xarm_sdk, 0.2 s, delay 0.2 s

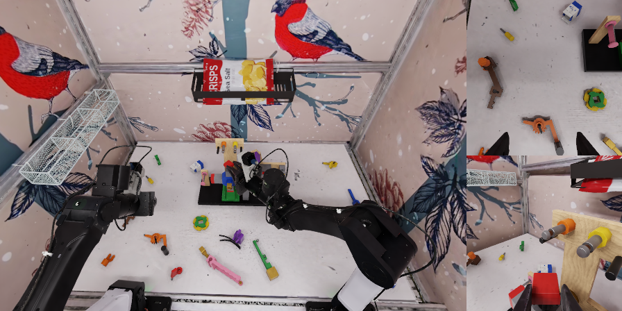R 378 25 236, 71 71 0, 71 -71 1, 25. L 248 294 213, 59 -1 -80, 0 -100 1, 60. Camera -120 -6 802, 70 4 -72, 3 -100 -2
right.set_servo_cartesian([377.8, 25.3, 235.7, 96.0, -89.5, 128.9])
right.set_gripper_position(232)
left.set_servo_cartesian([247.8, 294.0, 213.3, 179.1, -36.4, 0.8])
left.set_gripper_position(551)

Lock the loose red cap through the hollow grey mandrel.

right.set_servo_cartesian([377.1, 25.3, 229.7, 110.4, -89.4, 114.6])
right.set_gripper_position(131)
left.set_servo_cartesian([247.8, 294.0, 213.1, 179.1, -36.3, 0.8])
left.set_gripper_position(553)
